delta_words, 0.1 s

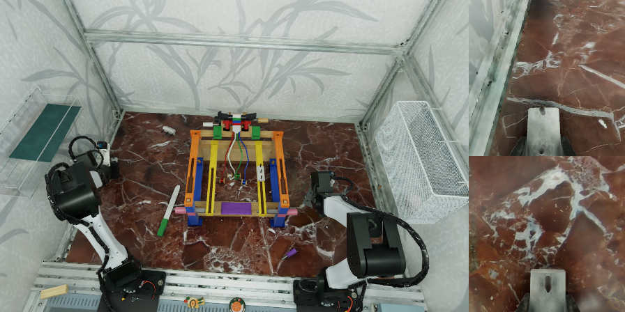R 321 951 456, 23 87 44, 88 1 -47, 26. L -496 952 617, -5 64 76, 100 1 6, 26. Camera 967, 0 82 57, 100 0 0

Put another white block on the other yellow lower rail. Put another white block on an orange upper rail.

R left 5 up 43 near 1 ccw 1 close 26 L right 10 up 34 near 12 tipaway 0 close 26
